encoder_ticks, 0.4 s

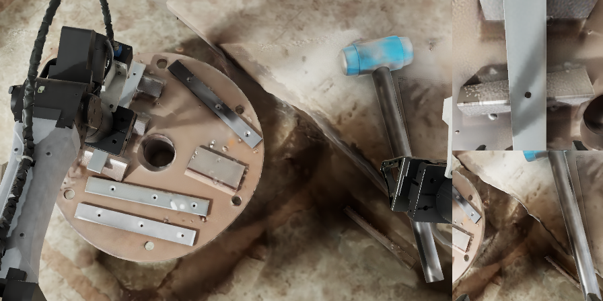R joints -13 70 83 -74 -22 -2, 273 -229 277, 52 26 -82, 0 -95 -30, 76. L joints -8 103 86 -61 2 12, 376 174 121, 19 -7 -98, -34 -94 0, 54. Camera 87 0 1049, 27 0 -96, 0 -100 0
1900,2846,2994,1201,1799,2021,76,1961,3221,3021,1354,2073,2185,54

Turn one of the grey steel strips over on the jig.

1900,2846,2994,1201,1799,2021,76,1962,3248,3024,1351,2075,2185,55
